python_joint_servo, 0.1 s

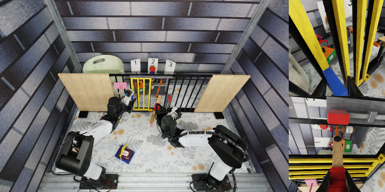R joints 51 98 44 49 39 89, 370 -22 191, 98 20 -8, -6 -7 -100, 23. L joints -16 85 43 30 15 13, 424 134 204, 84 -51 -20, -54 -82 -18, 34. Camera -128 70 886, 64 -1 -77, 0 -100 1
right.servo_j([0.892, 1.704, 0.761, 0.859, 0.687, 1.561])
right.gripper.move(0.023)
left.servo_j([-0.285, 1.488, 0.756, 0.528, 0.257, 0.232])
left.gripper.move(0.034)

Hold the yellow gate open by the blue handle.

right.servo_j([0.869, 1.719, 0.805, 0.889, 0.655, 1.566])
right.gripper.move(0.000)
left.servo_j([-0.271, 1.453, 0.725, 0.532, 0.215, 0.246])
left.gripper.move(0.033)
